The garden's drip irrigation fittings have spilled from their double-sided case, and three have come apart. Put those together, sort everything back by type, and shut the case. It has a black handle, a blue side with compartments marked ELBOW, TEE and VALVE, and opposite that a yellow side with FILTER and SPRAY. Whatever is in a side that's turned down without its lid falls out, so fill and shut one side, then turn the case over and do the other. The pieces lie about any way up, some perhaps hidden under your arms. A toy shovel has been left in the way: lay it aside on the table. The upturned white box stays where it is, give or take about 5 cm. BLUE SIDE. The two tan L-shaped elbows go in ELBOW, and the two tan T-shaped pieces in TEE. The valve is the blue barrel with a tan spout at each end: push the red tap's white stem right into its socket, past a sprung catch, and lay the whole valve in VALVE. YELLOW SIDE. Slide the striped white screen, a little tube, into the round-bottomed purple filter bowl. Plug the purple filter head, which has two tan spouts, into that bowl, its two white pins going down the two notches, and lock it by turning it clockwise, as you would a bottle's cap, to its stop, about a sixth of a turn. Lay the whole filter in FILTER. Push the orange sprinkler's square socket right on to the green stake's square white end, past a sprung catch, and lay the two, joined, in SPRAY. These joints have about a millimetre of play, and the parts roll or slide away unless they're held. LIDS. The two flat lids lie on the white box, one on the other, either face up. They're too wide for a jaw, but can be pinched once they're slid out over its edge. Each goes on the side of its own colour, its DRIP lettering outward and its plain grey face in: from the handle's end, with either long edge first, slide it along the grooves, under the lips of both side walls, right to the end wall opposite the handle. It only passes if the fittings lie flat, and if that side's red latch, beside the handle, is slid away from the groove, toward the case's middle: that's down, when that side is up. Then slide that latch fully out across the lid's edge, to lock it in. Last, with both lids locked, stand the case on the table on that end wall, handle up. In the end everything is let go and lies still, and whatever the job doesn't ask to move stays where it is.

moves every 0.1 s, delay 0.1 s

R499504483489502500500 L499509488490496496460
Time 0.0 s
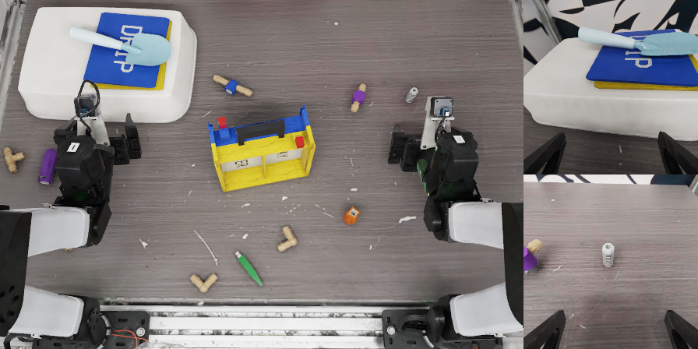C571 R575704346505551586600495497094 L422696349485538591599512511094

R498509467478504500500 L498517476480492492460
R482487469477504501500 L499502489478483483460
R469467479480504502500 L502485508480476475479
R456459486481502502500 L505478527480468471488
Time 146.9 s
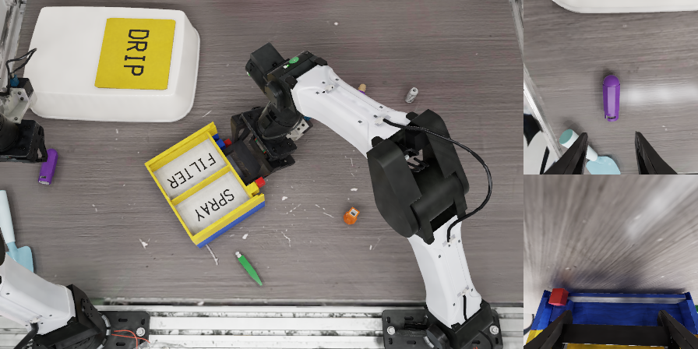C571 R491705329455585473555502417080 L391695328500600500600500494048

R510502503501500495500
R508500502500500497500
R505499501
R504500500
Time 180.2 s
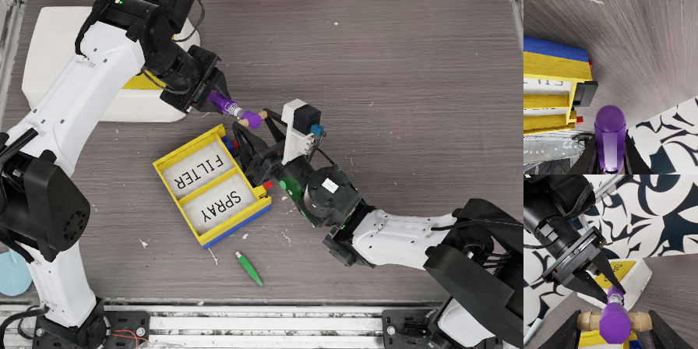C571 R493666333440497580572541555062 L481675343549587497553474581023

R495500504
R496499503
R496497502
R497496502
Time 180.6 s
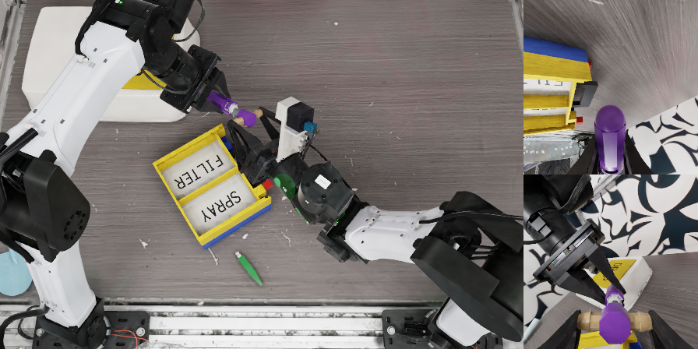C571 R491667335440498580573541555062 L481675344549587497553474581023

R497496502
R497496502
R497497502
R497497501
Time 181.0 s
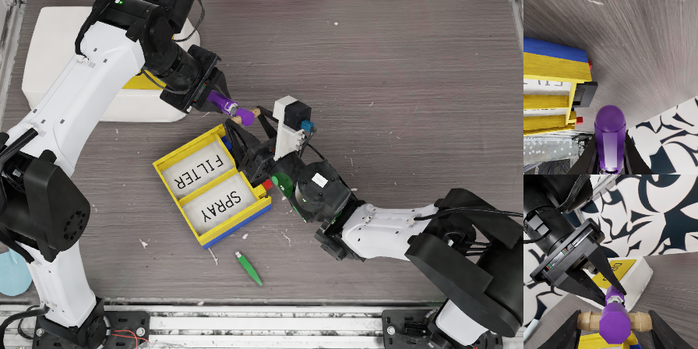C571 R491668335440498580573541555062 L481675344548588497553474581023

R497497501
R498496501
R498496501 L501499498
R499496500 L501499498
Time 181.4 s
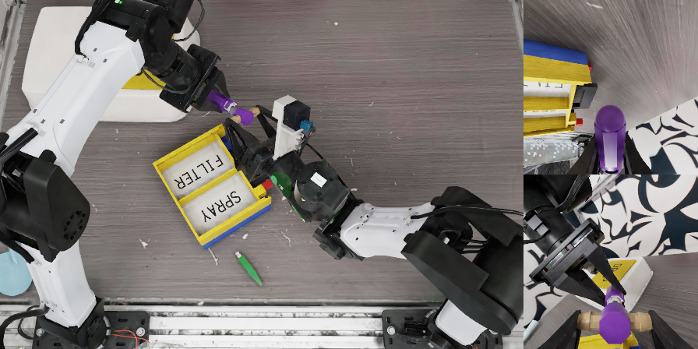C571 R490668336440498580573541555062 L481675344548588498553473581023

R499496500 L501499498
R499497500 L501499498
R499498500
hold
hold
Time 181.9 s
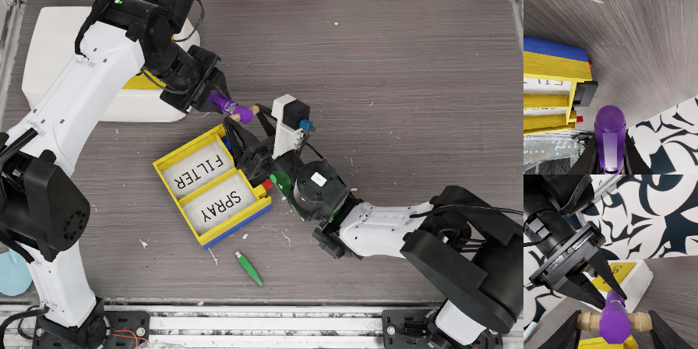C571 R490667336441496580573540556062 L481674343549587496553474581023

hold
R499501501
R498502503
R496502504
R495502505
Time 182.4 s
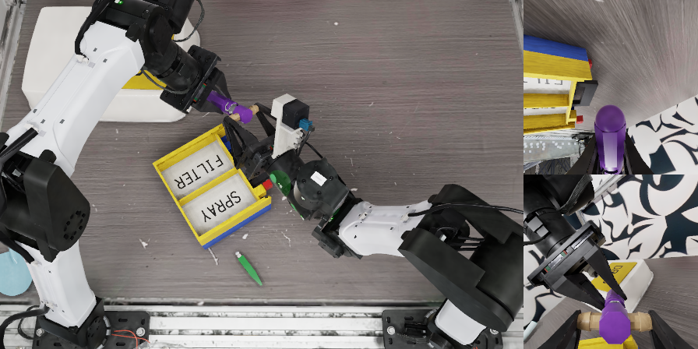C571 R490667336440496580573540556062 L481674343549587496553474581023

R495503505 L499500501
R495504504499500500490 L500500501
R496505503498500499490 L502499499499500499490
R496508502498500498490 L505497497499501498490
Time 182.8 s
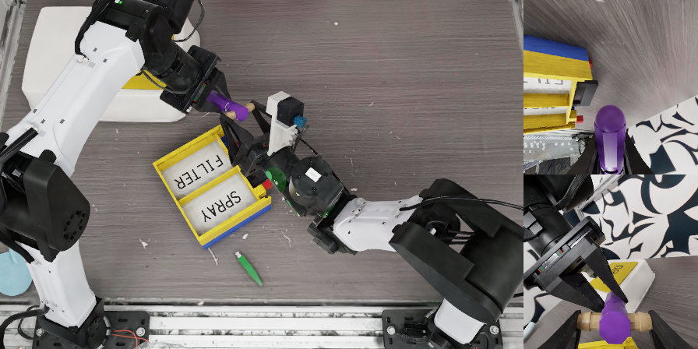C571 R488668338440496580572540557062 L481674343549587496553474581023

R496510502497500497490 L507495494498501496490
R497512501497500497490 L509494492497502495490
R498513500496500496490 L511493491497502495490
R497515500496499496490 L513491489497503494490
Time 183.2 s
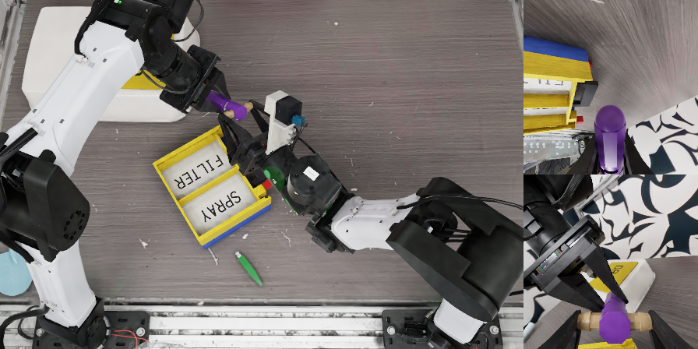C571 R487669339440496580572540556062 L481674343549587496553474581023

R498514500496499496490 L513492490497503494490
R498514500496500496490 L512492490497503495490
R498514500496500496490 L512492490497503495490
R498514500496499496490 L512492490497503495490
R498514500496500496490 L512492490497503495490
R498513500496500496490 L512492490497503495490
R498513500496499496490 L512492490497503495490
R498513500496500496490 L512492490497502495490
R498513500496500496490 L512492490497502495490
R498513500496499496490 L512492490497503495490
R499513501496500496490 L512492490497503495490
R498513500496500496490 L512492490497503495490
R498513500496499496490 L512492490497503495490
R498513500496500496490 L512492490497503495490
R502516502491504500490 L516489502505500490490
R504518504485508505490 L521485514514497485490
R507520504480512509490 L522480516520494480490
R506519502477514513490 L521472517524492476490
R505516499476514514490 L519467513526491474490
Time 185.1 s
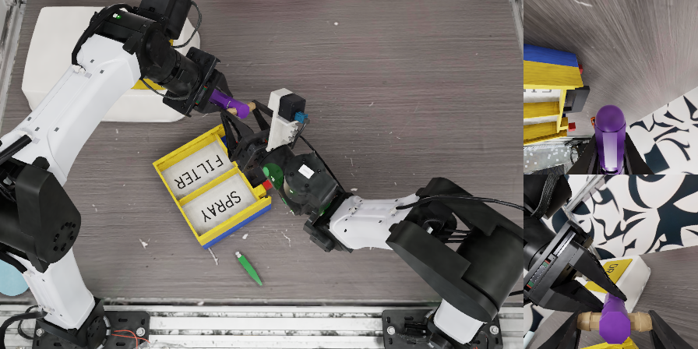C571 R488671340445500584573549547062 L482676345554584507547464580023

R505515498476514514490 L518463512527491473490
R505513497477513513490 L518463508526493473490
R505512497478513512490 L517463506526494474490
R504510497481511510490 L516469502522496477490
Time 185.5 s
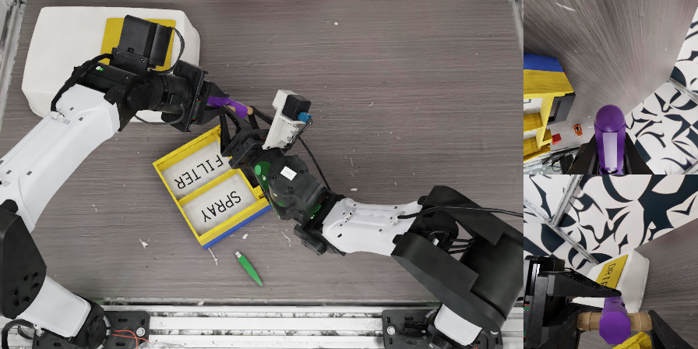C571 R488671340454507588566569529062 L481676345562573529530443577023

R503508496484509508490 L515473498518498480490
R503504497489506505490 L516477496513501484490
R502501498493504503490 L515480494510503488490
R502499498496502501490 L515481493507505491490
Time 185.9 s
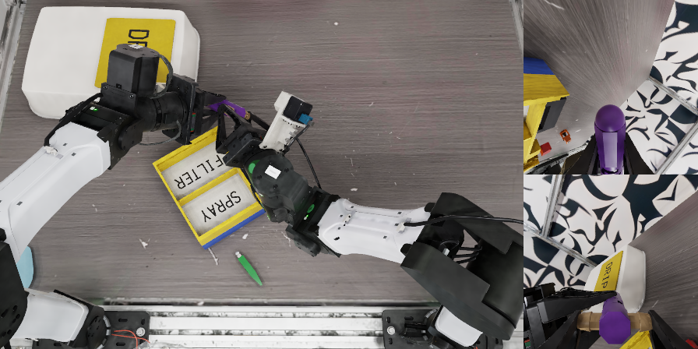C571 R487671339459514590561578516062 L480677344566562541518433572023

R502498498 L515482492505506492490
R503497499 L516481492505507493490
R503497499 L516481492505507493490
R503497499 L516481492505507493490
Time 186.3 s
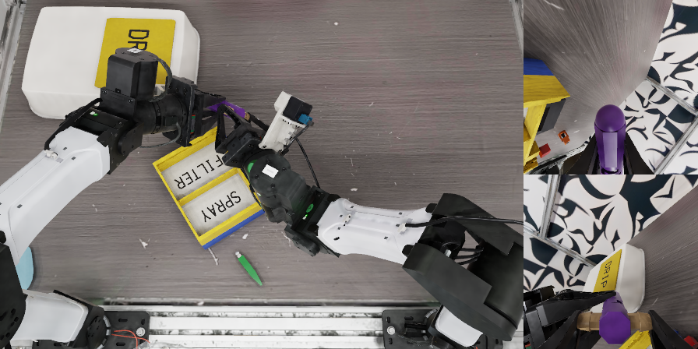C571 R487672339459515590560579514062 L480677344566561543516432572023

R502497499 L516481493505507493490
R503497499 L516481493505507493490
R503497499 L516481492505507493490
R503497499 L516481492505507493490
R502497498 L516481492505507493490
R501497499500500500518 L510488495503504496490
R501497500500500500518 L503496497501501499490
R501498500500500500516 L502498498
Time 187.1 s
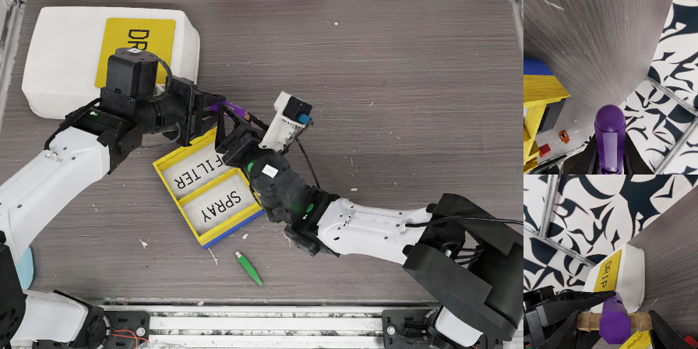C571 R487672339459516590560578514070 L481677344567561541517433572023

R501499500 L495501506501497501490
R501498500 L495501506
R501498500 L496500506
R502497500 L496499506
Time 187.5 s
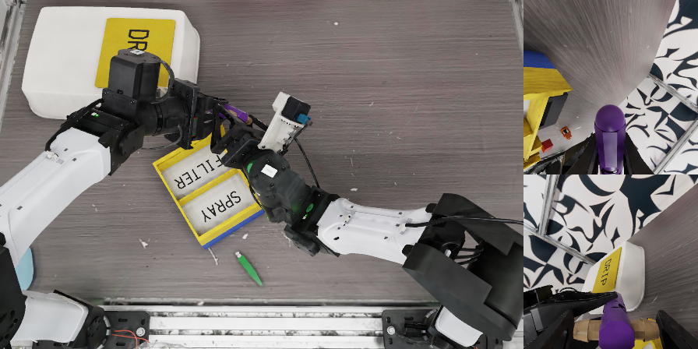C571 R486672339458516589561578514078 L481677343568562540518434573023

R502497500 L496499506502498500490
R502497500 L496499506502498500490
R502497500 L497499506502498500490
R502497500 L497499506502498500490
R502497500 L498499505
R502497500 L498499505
R502497501 L498499505
R502497501 L498499505
R502497501 L498500504
R501497500 L498501503
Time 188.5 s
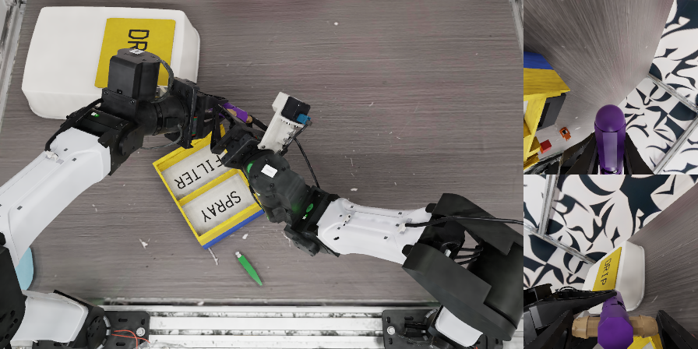C571 R486672339458517589561578514078 L481676343568561541517433572023

R501498500 L499501502
R501498500
R501498500
hold
